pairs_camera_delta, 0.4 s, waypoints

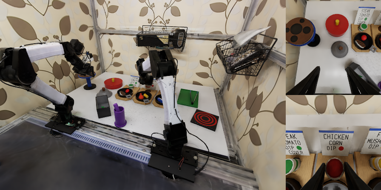R 41 -91 1019, 22 27 94, 94 19 -28, 44. L -363 -137 881, 18 44 88, 94 19 -29, 67. Camera 533, 0 -85 -52

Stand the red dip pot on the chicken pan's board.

R: position x=+1 y=+13 z=+3 rotation rx=-0.8 ry=+0.8 rz=-0.4 grip=-7 | L: position x=+2 y=-4 z=-7 rotation rx=+0.7 ry=+0.8 rz=-0.3 grip=+1
